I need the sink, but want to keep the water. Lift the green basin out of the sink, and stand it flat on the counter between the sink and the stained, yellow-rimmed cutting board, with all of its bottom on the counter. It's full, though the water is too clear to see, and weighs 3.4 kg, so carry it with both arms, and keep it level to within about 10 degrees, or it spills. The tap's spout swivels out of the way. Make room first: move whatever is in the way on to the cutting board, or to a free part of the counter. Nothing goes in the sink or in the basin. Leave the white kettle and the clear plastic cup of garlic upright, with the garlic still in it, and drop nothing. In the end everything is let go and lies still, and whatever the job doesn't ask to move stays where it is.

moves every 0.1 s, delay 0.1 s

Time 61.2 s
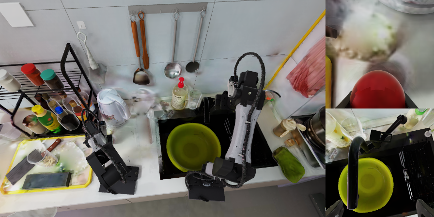C556 R577656366504588548600498494093 L423733350495593537600502507051

L501501500500501499495
L501501500500501499506
L501491499
L501481499
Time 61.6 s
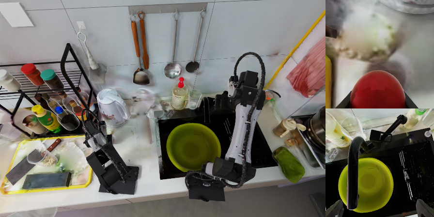C556 R577656366504588548600498494093 L423733350495593537600502507051

L500462492500500500500
L498448485500499500500
L494456472499497499500
L494471462497496496500
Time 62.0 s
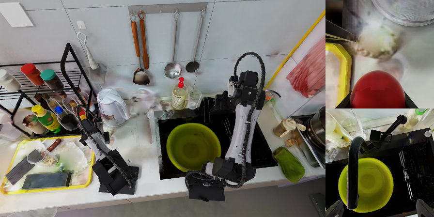C556 R577656366504588548600498494093 L419720349490591540599506511051

L497487455495497493500
L504495468496501493500
L501494473499502495500
L496494473501501497500
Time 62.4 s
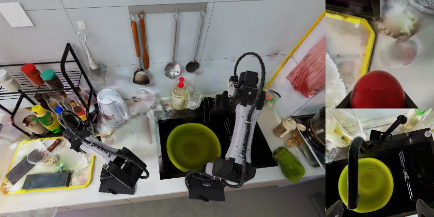C556 R577656366504588548600498494093 L415715337489593535598504521051

L488493466502498498500
L492494477
L493497478502502499500
L492499476503501499500
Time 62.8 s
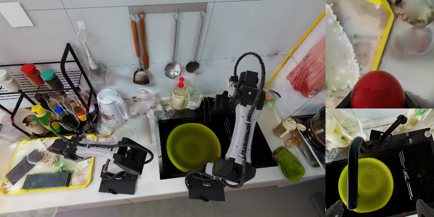C556 R577656366504588548600498494093 L410713326487593533596503529051

L488499468503497499500
L491499478503500499500
L491500479504500500500
L491503476504499500500
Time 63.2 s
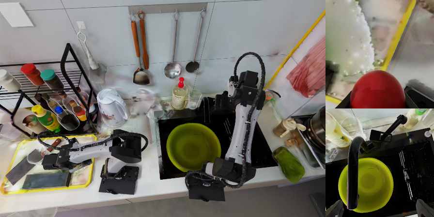C556 R577656366504588548600498494093 L405714316485594531593502537051

L488505468504495500500
L490503478504498501500
L490510483504499502500
L491515487504500503500
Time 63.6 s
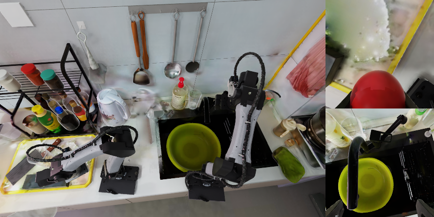C556 R577656366504588548600498494093 L402716306484594531590500545051

L491520486504498502500
L494521490504499502500
L498521497504500501500
L500519502504501501500
